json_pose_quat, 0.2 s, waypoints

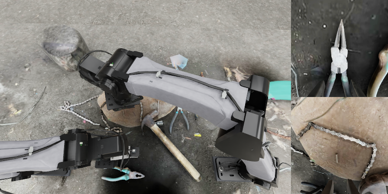R 210 76 344, 9 12 -99, 26 -96 -9, 21. L 42 107 240, -3 -20 -98, -100 -3 4, 39. Camera 37 -12 808, 40 1 -92, 3 -100 0
{"right": {"position": [0.210, 0.076, 0.344], "rotation": [0.052, -0.989, -0.129, -0.051], "gripper": 0.021}, "left": {"position": [0.042, 0.107, 0.240], "rotation": [0.082, 0.714, -0.693, 0.059], "gripper": 0.039}}

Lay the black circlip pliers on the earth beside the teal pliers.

{"right": {"position": [0.204, 0.085, 0.322], "rotation": [0.039, -0.990, -0.129, -0.038], "gripper": 0.020}, "left": {"position": [0.052, 0.067, 0.265], "rotation": [0.113, 0.708, -0.686, 0.128], "gripper": 0.000}}
